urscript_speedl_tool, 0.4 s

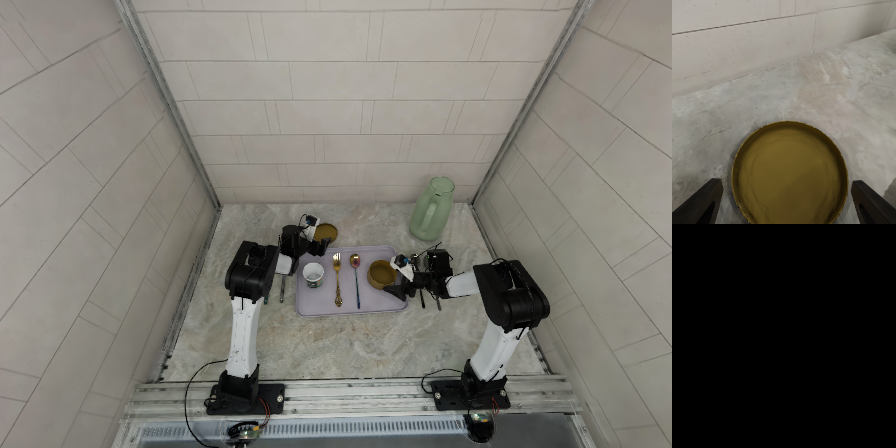R 201 864 481, -79 51 35, -41 -1 -91, 89. L -59 856 668, 53 34 77, 83 -2 -56, 89. Camera 891, 1 76 65, 100 -1 0

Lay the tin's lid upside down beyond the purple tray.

speedl(in_tool([-0.001, -0.001, 0.000, 0.00, 0.00, -0.01]), a=5) # right
rq_move(0) # right
speedl(in_tool([0.001, 0.000, 0.001, 0.00, 0.01, 0.01]), a=5) # left
rq_move(0) # left
